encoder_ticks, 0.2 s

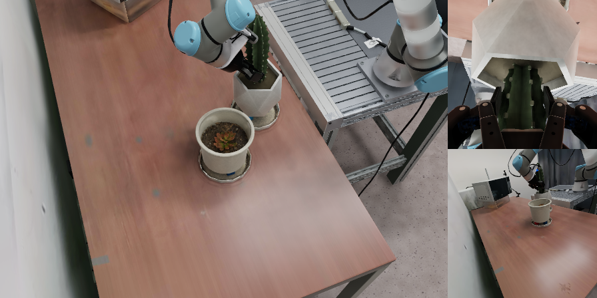R joints -14 -59 81 -72 -106 157, 493 -64 211, -67 -11 -73, 22 -97 -6, 56. Camera 895 734 1153, -19 -51 -84, -93 36 0
1885,1373,2971,1233,846,3833,56

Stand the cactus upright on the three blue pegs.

1885,1374,2974,1230,847,3833,17
